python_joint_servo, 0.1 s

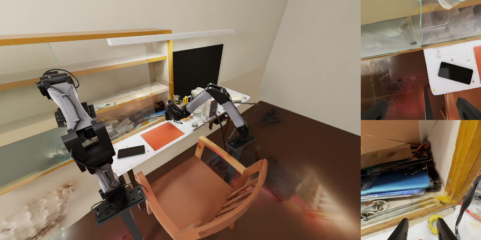R joints 48 128 82 10 46 33, 457 -77 67, 90 -7 -43, -12 -99 -8, 39. L joints 12 76 99 -84 6 10, 273 444 307, 48 0 -88, 0 -100 0, 90. Camera -402 326 689, 70 -42 -58, -51 -86 0
right.servo_j([0.832, 2.235, 1.427, 0.176, 0.800, 0.580])
right.gripper.move(0.039)
left.servo_j([0.205, 1.324, 1.727, -1.471, 0.105, 0.180])
left.gripper.move(0.090)

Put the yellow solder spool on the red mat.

right.servo_j([0.824, 2.248, 1.418, 0.130, 0.848, 0.596])
right.gripper.move(0.038)
